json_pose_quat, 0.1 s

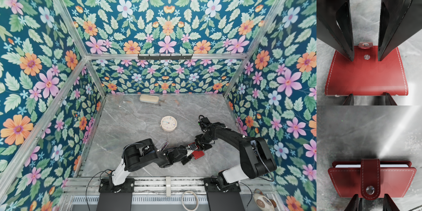R 210 -206 47, -10 22 -97, -91 -41 0, 33. L 181 -152 22, 35 -76 -55, -91 -42 0, 41. Camera -110 62 911, 62 0 -78, 0 -100 0
{"right": {"position": [0.210, -0.206, 0.047], "rotation": [0.065, -0.833, 0.540, 0.101], "gripper": 0.033}, "left": {"position": [0.181, -0.152, 0.022], "rotation": [0.256, 0.740, -0.475, 0.402], "gripper": 0.041}}

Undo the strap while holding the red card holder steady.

{"right": {"position": [0.207, -0.205, 0.052], "rotation": [0.062, -0.834, 0.538, 0.105], "gripper": 0.034}, "left": {"rotation": [0.256, 0.740, -0.475, 0.401], "gripper": 0.040}}
